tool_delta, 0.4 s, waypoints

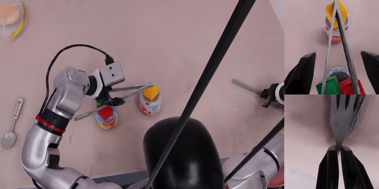R 399 888 501, -26 86 45, -56 24 -79, 6. L -64 743 428, 62 74 27, 33 7 -94, 61. Camera 906, 0 87 49, 100 0 0

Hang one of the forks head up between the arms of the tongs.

R491504497505503509494 L520497468500501499501
